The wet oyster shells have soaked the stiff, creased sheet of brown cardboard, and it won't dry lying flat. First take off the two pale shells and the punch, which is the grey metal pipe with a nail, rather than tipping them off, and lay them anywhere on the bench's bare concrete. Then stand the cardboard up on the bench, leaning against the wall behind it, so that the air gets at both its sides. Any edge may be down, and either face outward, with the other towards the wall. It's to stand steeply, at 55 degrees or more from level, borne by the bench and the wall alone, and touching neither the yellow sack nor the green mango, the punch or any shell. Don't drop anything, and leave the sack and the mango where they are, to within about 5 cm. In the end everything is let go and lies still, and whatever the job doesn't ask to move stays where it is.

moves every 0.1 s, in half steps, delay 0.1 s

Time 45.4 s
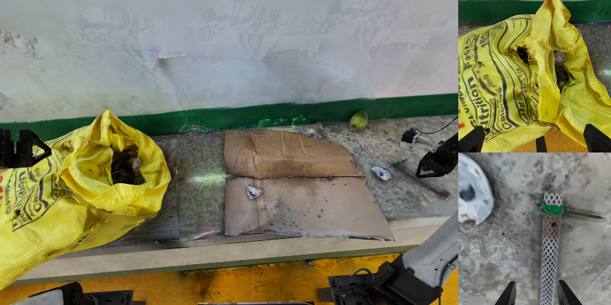C556 R649660339495600497577506564041 L396594315498588548600499507095

R387464484496490504500
R425480488498496504500
R428480490500496502500
R424474494504496500500
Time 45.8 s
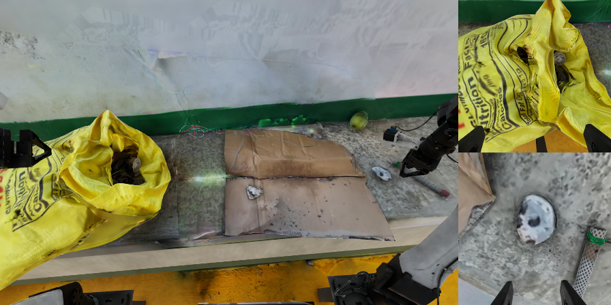C556 R634656337493599492571510569045 L396594315498588548600499507095

R410470495506494500500
R428468504508494498500
R429472508510496501507
R426476504508498500507
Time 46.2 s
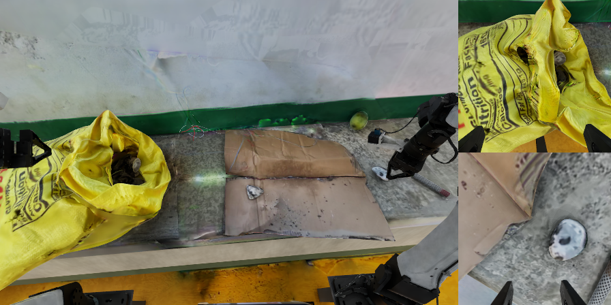C556 R622655335494599491567511573046 L396594315498588548600499507095

R412478499506496502500
R428476504508496502500
R426476504508496502500
R422476502508498502500
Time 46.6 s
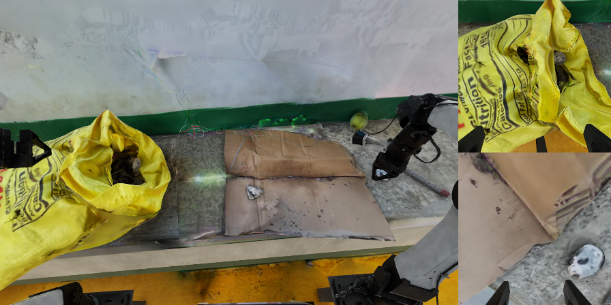C556 R611655334494599490564512576051 L396594315498588548600499507095

R410478497508496502500
R426476500508496502500
R426476500508498504508
R422478500508498504508
